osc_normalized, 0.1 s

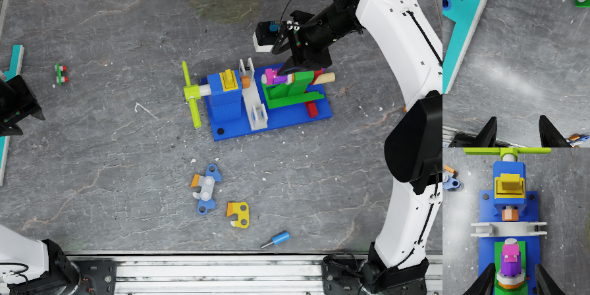R 402 -121 161, -3 52 -85, 98 18 8, 44. L 295 378 107, -4 -9 -99, 58 -81 6, 47. Camera 3 6 815, 32 -1 -95, -1 -100 1

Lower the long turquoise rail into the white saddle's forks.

[0.000, 0.001, -0.002, 0.000, 0.000, 0.000, 0.07, 0.034, 0.044, -0.024, 0.003, 0.000, -0.055, 0.00]
